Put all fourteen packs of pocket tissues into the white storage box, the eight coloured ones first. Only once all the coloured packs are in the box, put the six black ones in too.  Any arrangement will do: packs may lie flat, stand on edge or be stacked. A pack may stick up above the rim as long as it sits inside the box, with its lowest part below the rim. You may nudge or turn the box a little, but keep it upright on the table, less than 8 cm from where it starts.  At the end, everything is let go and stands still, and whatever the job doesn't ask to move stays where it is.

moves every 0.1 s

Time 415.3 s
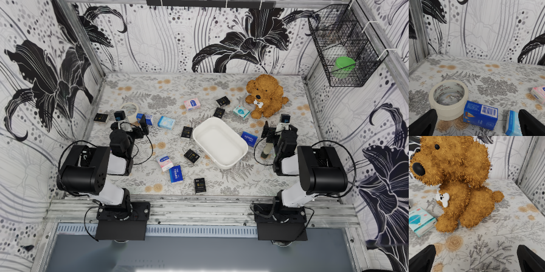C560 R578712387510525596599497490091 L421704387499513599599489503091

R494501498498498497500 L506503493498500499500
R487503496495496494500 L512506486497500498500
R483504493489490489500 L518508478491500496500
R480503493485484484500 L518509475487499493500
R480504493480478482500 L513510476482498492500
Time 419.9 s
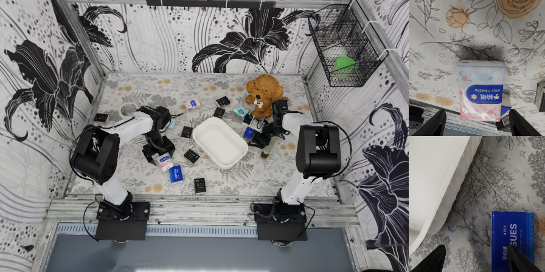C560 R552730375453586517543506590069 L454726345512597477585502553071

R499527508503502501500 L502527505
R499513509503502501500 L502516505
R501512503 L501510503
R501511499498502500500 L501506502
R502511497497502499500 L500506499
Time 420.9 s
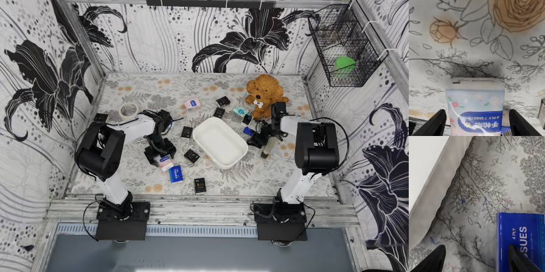C560 R551732379451584523544501590069 L455732346513597479585500553071

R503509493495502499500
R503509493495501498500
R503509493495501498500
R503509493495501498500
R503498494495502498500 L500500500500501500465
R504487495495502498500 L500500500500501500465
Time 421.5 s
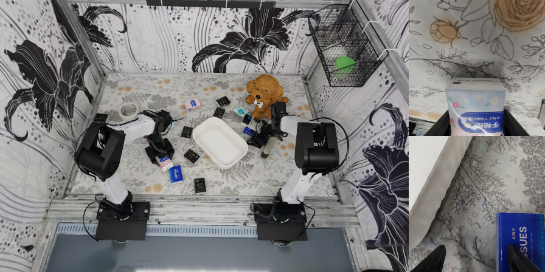C560 R551732379451584523544501590069 L455732346513597479585500553049

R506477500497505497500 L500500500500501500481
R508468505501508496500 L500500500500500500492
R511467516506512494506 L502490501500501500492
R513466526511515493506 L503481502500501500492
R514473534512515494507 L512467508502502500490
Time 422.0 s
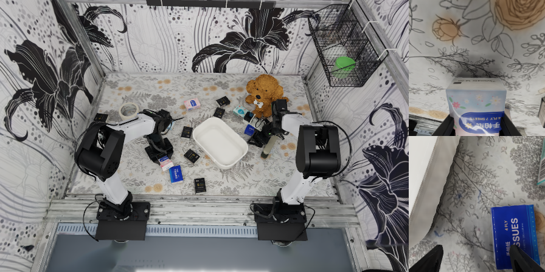C560 R554729379458588524554503584075 L455730346513597478585501553044

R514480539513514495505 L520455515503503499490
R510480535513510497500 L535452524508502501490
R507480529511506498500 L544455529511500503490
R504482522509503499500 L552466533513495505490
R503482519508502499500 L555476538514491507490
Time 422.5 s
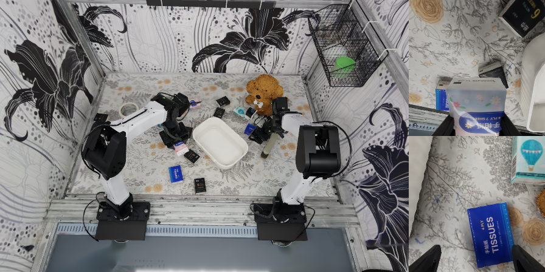C560 R556728384464588531562497579079 L474713358515599492587491548044

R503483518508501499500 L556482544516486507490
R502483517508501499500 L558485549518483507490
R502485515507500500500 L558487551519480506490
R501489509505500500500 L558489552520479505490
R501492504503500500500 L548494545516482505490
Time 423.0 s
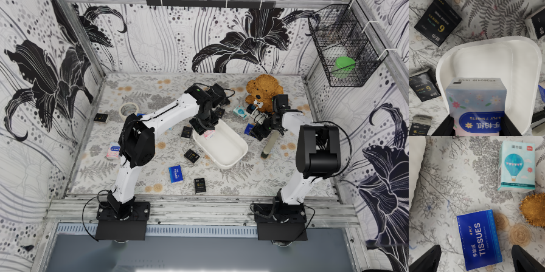C560 R557725388464586536562493578079 L503709376511598514580483557044

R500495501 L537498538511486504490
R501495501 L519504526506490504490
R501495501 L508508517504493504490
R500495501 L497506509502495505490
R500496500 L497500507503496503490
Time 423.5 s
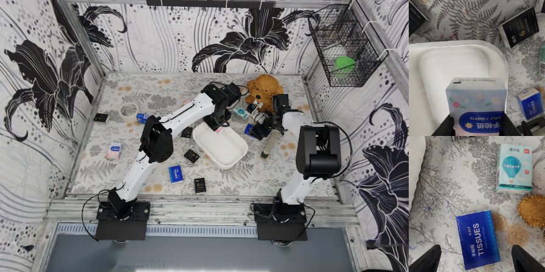C560 R557724388464586537562492578079 L512712382507598520576482562044

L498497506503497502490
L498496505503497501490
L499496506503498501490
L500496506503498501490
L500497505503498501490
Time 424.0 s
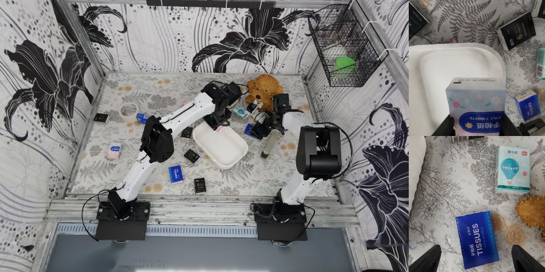C560 R557724389464586538562491578079 L512711383506597522575481563044

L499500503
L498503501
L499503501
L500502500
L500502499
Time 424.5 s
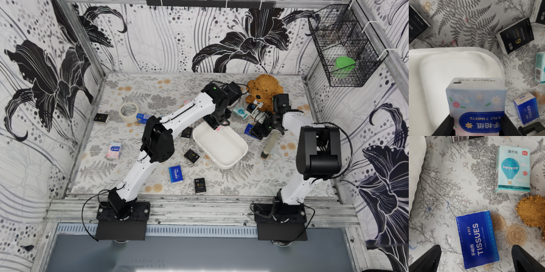C560 R557724388464586538562492578079 L511711384505597523575481564044

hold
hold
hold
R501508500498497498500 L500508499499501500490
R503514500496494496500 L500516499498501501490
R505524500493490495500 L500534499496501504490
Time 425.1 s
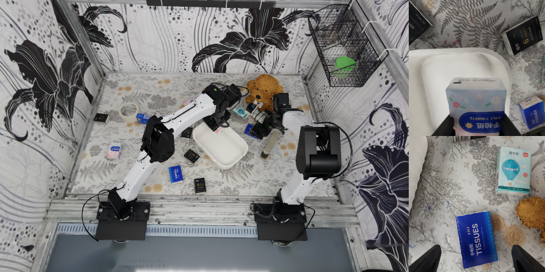C560 R557724389465586536559491580079 L511714384503598521575484564044

R506535499490489493500 L503546501494501505490
R505536495491491495500 L503551501494501505490
R503532493493494496500 L501549500495501504490
R503521494496497498500 L503531500
R502516496497499498500 L505516502
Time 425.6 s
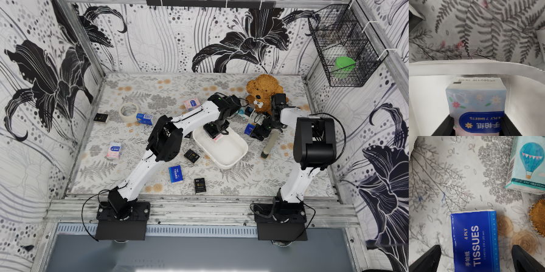C560 R558731389465589528552493585079 L510731383495599515576494565044

R502514496497500499500 L506507503501501497490
R502514496497500499500 L504504502
R502514496497500499500 L503503500
R502514496497500499500 L503502499
R502513495497500499500 L502502499
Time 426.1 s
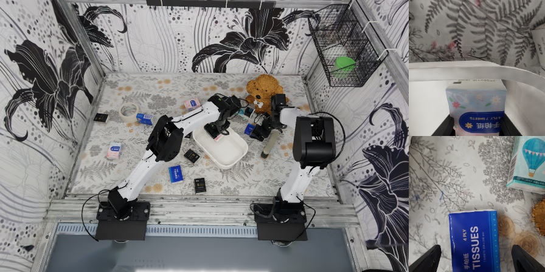C560 R558733389466590527552494585079 L511732384497599516576491565044

R501509496 L501502498
R501505496 L501502498
R500502498 L501501498
hold
hold
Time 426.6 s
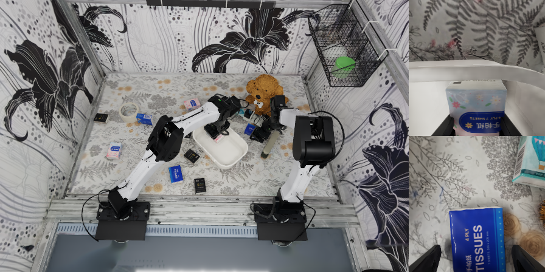C560 R558734388466590526552495585079 L511733384497599516576492565044

hold
hold
R500500500500500500460 L500499500500501500514
R500500500500500500460 L500499501500501500513
R500500500500500500476 L500499501500500500510
